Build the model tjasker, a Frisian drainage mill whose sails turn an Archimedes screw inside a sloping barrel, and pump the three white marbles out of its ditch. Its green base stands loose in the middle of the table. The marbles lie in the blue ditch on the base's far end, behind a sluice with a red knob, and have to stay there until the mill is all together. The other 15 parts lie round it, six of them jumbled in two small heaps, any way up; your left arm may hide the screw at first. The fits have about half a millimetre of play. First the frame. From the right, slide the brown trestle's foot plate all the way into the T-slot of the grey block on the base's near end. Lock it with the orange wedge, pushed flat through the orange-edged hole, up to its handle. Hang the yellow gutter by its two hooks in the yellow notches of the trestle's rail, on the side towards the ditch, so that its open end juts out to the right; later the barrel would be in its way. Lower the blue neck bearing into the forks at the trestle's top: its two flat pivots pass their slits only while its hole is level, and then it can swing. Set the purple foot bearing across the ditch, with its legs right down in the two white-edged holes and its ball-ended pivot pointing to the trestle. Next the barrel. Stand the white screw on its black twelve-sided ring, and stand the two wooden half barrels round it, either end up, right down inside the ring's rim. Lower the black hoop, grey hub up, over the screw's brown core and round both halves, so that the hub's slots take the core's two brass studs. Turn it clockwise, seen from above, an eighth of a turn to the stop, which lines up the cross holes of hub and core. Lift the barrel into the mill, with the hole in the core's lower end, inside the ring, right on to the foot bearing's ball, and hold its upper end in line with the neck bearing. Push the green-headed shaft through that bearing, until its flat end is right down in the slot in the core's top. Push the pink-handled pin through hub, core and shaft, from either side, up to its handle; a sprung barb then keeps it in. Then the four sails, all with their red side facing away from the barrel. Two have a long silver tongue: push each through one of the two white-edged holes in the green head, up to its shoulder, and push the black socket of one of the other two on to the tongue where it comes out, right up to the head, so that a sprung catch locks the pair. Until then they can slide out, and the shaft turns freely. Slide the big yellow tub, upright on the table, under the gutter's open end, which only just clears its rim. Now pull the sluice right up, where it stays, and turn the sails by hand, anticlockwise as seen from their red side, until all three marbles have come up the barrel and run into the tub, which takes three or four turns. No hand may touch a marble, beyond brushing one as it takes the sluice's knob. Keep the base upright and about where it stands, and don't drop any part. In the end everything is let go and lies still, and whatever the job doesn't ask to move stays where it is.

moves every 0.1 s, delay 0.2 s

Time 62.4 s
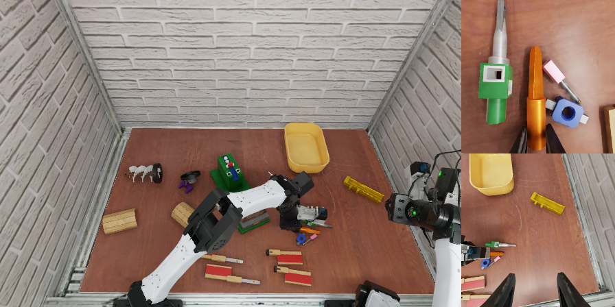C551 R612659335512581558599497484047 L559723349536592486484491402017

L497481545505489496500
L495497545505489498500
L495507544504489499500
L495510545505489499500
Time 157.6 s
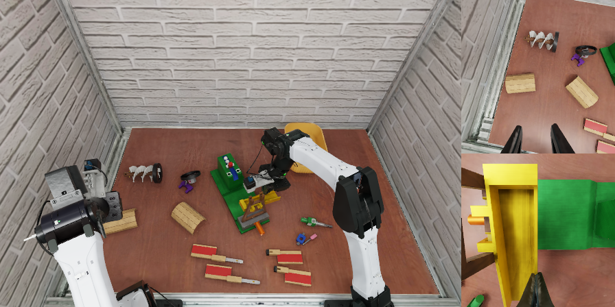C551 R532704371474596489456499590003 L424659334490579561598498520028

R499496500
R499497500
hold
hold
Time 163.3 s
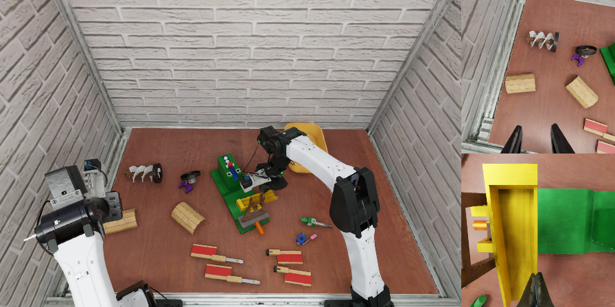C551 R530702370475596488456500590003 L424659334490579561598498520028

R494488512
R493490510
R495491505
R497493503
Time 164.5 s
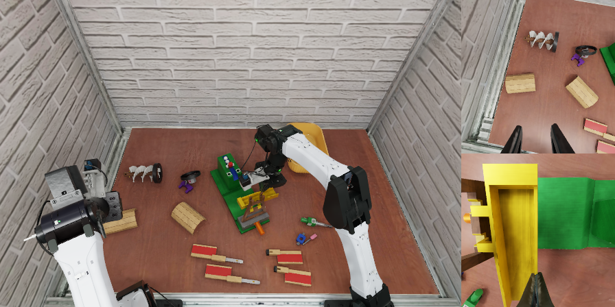C551 R530704373481597487456503590003 L424659334489579561598498520028

R497483503504501505498
R497482503504501505498
R497481503504501505498
R497481503503501505498
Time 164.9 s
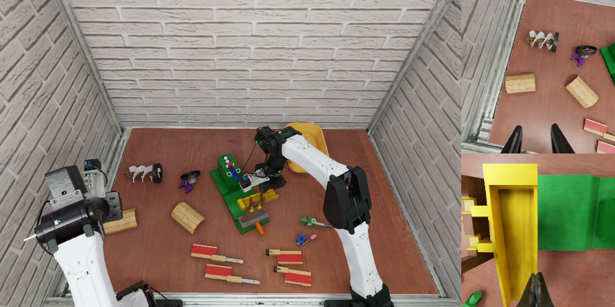C551 R531706373481597487456503590003 L424659334489579561598498520028

R497484502502500504498
R497491501501500503498
R497496500
R498497500
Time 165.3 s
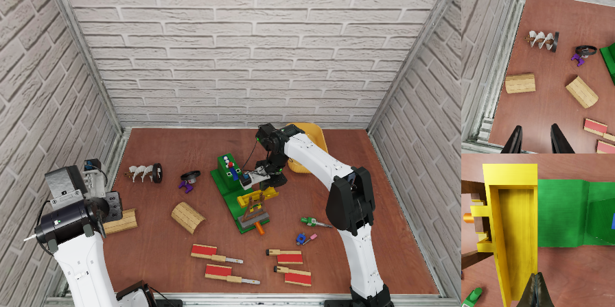C551 R530702373479597491456499590003 L424659334489579561598498520028

R498497500
R498498501
hold
hold
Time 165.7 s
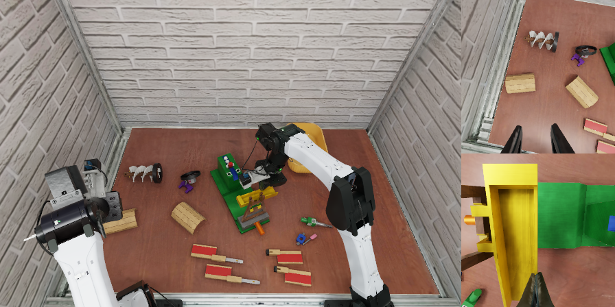C551 R530701373477597491456498590003 L424659334489579561598498520028

R501502499
R501502499
R501502499
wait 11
R500501498499500500498
R500501497498500500498
R500501495
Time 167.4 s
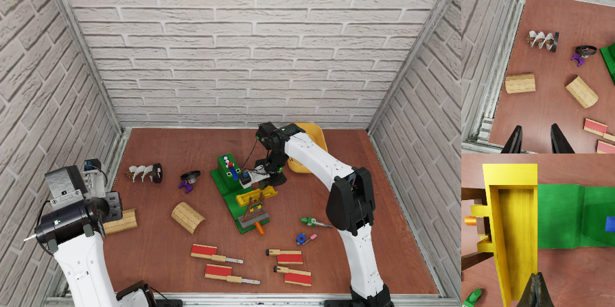C551 R529701373477597491456498590003 L424659334489579561598498520028

R500501492
R500500492
R499496494
R499492497502500503498
R499493497502500503498
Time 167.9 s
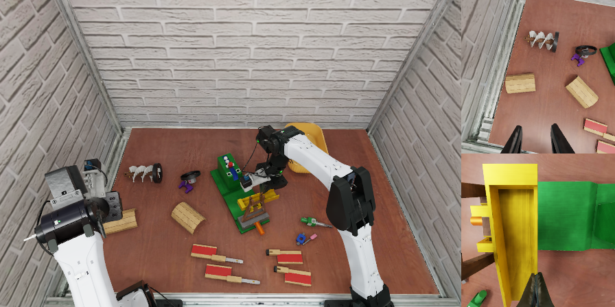C551 R531703371479597487456502590003 L424659334489579561598498520028

R498494498502500503498
R497495500503500502498
R497495500
R497495500
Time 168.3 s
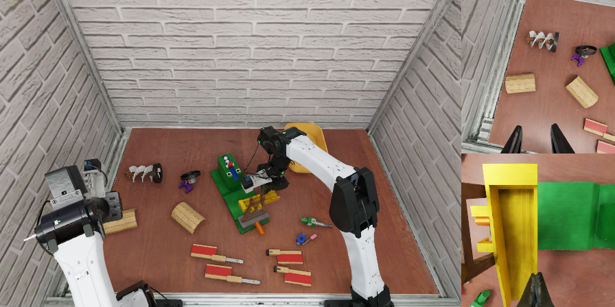C551 R531702370478597488456502590003 L424659334489579561598498520028

R497495500
R497496500
R497496500
R498496500
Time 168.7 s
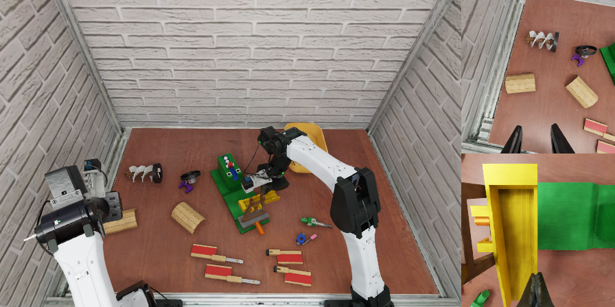C551 R531702370478597488456501590003 L424659334489579561598498520028

R498498500
R498499500
R498501500
hold
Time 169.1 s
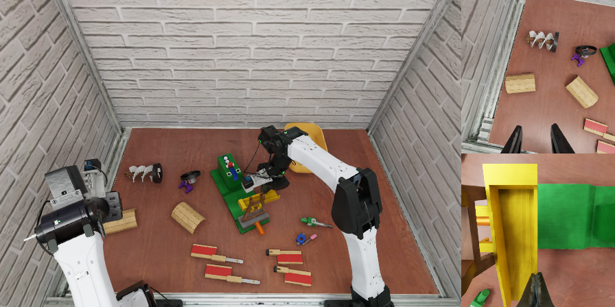C551 R531701370477597489456499590003 L424659334489579561598498520028

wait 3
R502502500499501501498
R503503500
R504504501
R503503502
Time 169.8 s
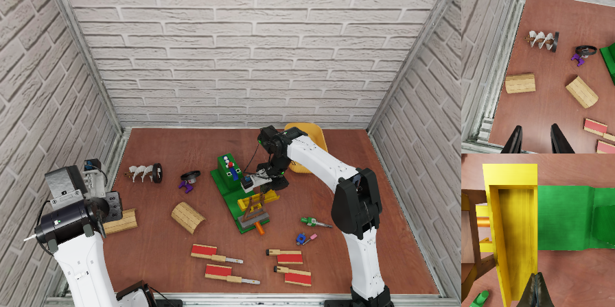C551 R531701369476597489456499590003 L424659334489579561598498520028

R503503502
R503504502
R504504502
R504504502
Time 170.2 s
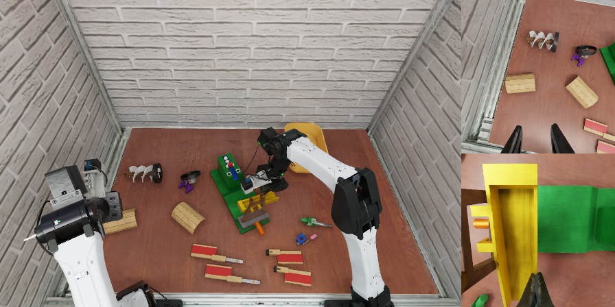C551 R530703369476596489456499590003 L424659334489579561598498520028

R504503502
R504502502
R504502503
R505502503
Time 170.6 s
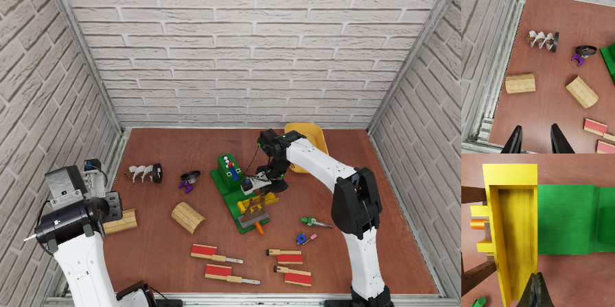C551 R530704369476596489456499590003 L424659334489579561598498520028

R504503502
R503503500500500499498
R503503500
R504503501
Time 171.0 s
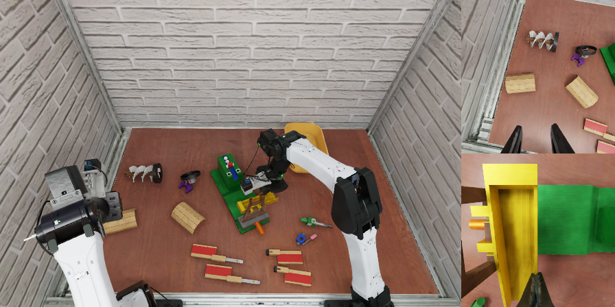C551 R530704369475596489456499590003 L424659334489579561598498520028

R504503501
R504503501
R504503501
R504503501
R504503501
R503503500
R503503500
R502503500
R500500500500500500498
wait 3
R501501500
R501501500499500501498
R502501501
R502501501
R502501501499500502498
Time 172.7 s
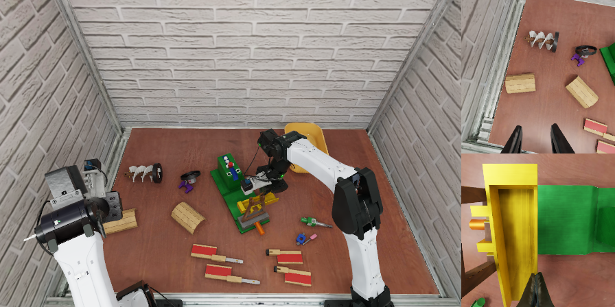C551 R530704369475596489456499590003 L424659334489579561598498520028

R502502501
R503502501
R503501501
R504501502
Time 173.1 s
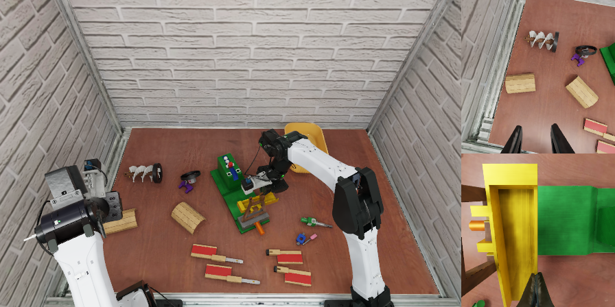C551 R530705369473596488457499590003 L424659334489579561598498520028

R504501502
R505502502
R505502502
R505502502
R505502502
R505502502
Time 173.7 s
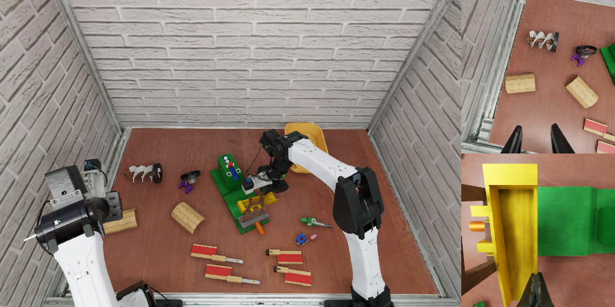C551 R530705369472595488457499590003 L424659334489579561598498520028

R505502502
R506502502
R505502502
R505502502
R504502502
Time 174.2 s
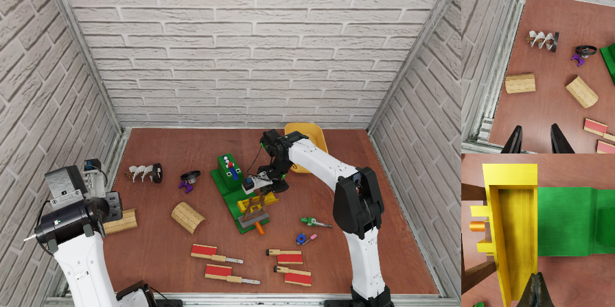C551 R530705369471595488457499590003 L424659334489579561598498520028

R502500501
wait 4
R500500500501500499498
R498500498502499498498
R497499498502499496498
R497499497503499494498
R497498498504500493498
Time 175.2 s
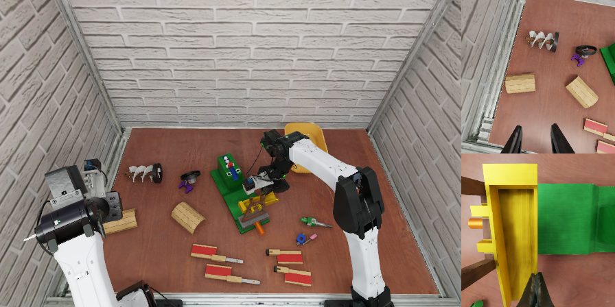C551 R531705370472595488456499590003 L424659334489579561598498520028

R498498498504500492498
R498499498503500493498
R498499498503501493498
R498500497502501494498
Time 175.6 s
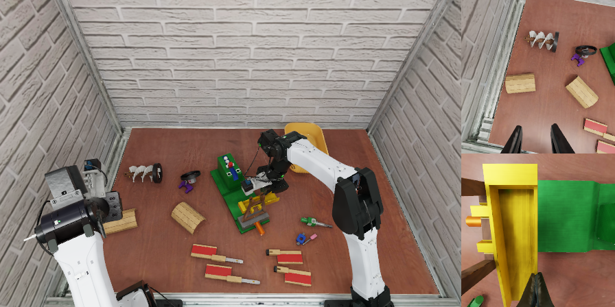C551 R531705370477597491455498589003 L424659334489579561598498520028

R498500498501501495498
R498501497501501497498
R498501497
R498501497
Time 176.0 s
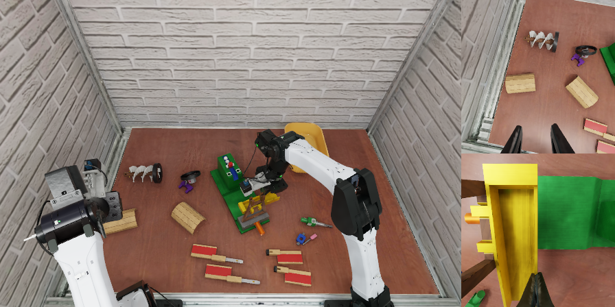C551 R531704370482598494455498589003 L424659334489579561598498520028

R498501497
R498501497
R498501497
R498502498
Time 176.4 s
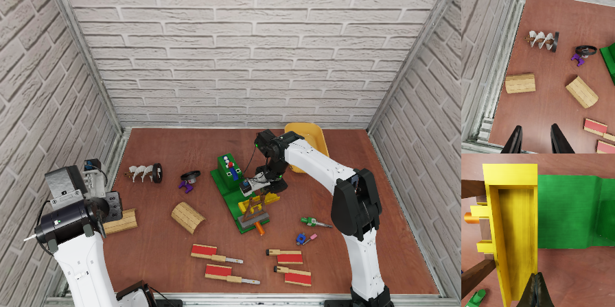C551 R531704370483598494455497589003 L424659334489579561598498520028

R497502498
R497502498
R497502498
R498502498
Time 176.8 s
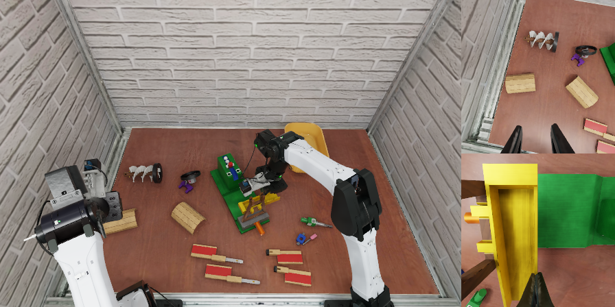C551 R531704370484598495456498590003 L424659334489579561598498520028

R498502498
R498502498
R498502498
R501499501
R503496504501501500498
R503496504501501500514
R503496504501501500512
R502496503501501501509
R500495503
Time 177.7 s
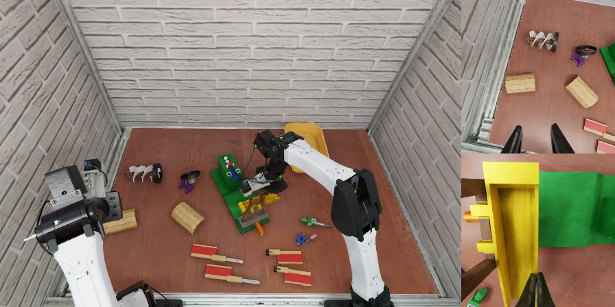C551 R532704370485599495456498590009 L424659334489579561598498520028

R500495503
R500496503
R500496503
R499496502
R498496502
R498496502
R498496502
R499496502
R499496502
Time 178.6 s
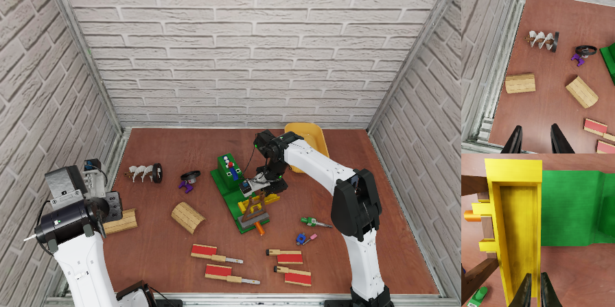C551 R532704370485599495456498590013 L424659334489579561598498520028

R499497502
R499498502
hold
hold
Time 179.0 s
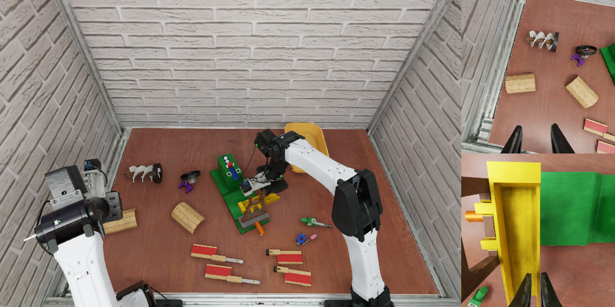C551 R532704370484599495456497590013 L424659334489579561598498520028

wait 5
R501495500
R502490501
R508481500498501499500
R515476497496503498500
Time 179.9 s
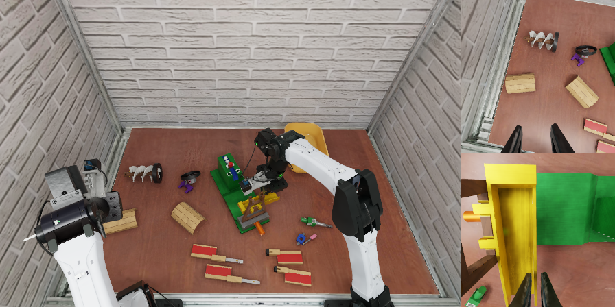C551 R531702371483598497457495590013 L424659334489579561598498520028

R528477491495507497500
R537481485494511496500
R537485483494512495500
R538488481494514495540
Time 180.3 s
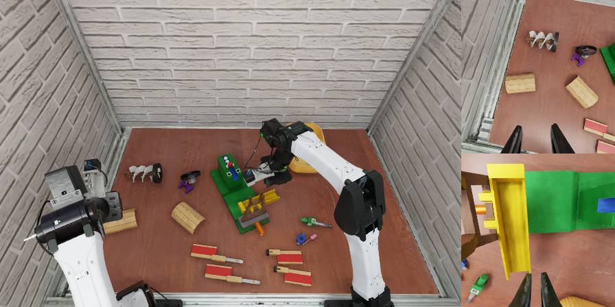C551 R535694373482598500461493592013 L424659334489579561598498520028

R540493480494516494540
R540498479493516494540
R543497479494518493524
R543497478495519493515
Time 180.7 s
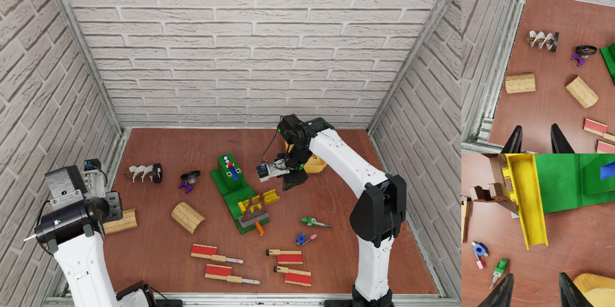C551 R546688370482598500474495596055 L424659334489579561598498520028

R540499478496518493500
R540500476496518493500
R541501475496519493500
R537504477495517493500
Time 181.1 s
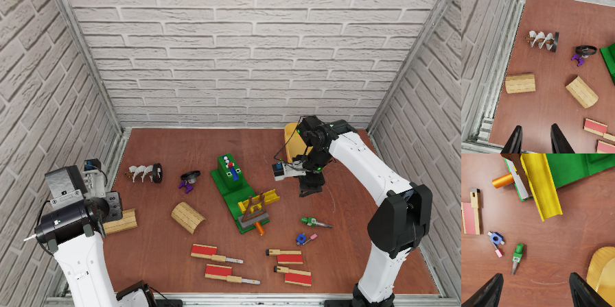C551 R558684365484599501492497600073 L424659334489579561598498520028

R536507474496520493500
R535511470495522493500
R523525469495524492500
R509534475497525493500
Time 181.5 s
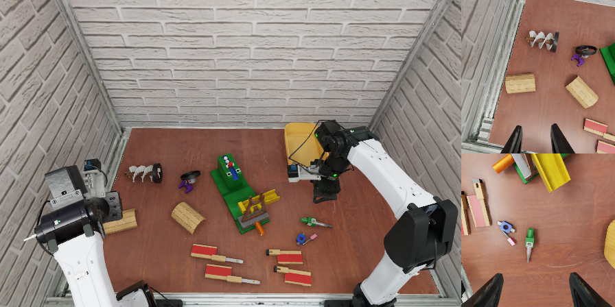C551 R569683358488599502510499599073 L424659334489579561598498520028

R501532486498519494500
R492535490499517494500
R488536493502517495500
R486540490502517495500
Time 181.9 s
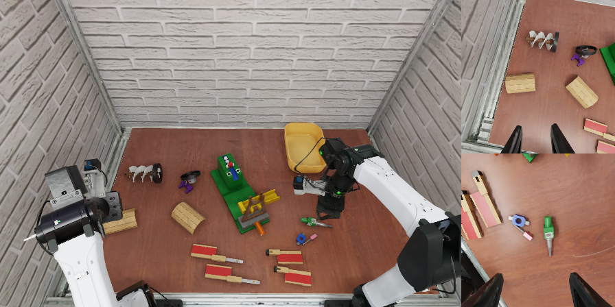C551 R572690349492600499531503595073 L424659334489579561598498520028

R490532493502514496500
R492526497503513496500
R494523497503512497500
R495523494502510496500
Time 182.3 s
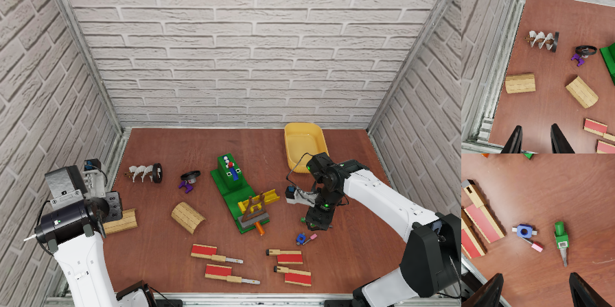C551 R568700345495600500544503590073 L424659334489579561598498520028

R497521493502508496500
R498518495502507496500
R499515496502506497500
R500514496501505497500
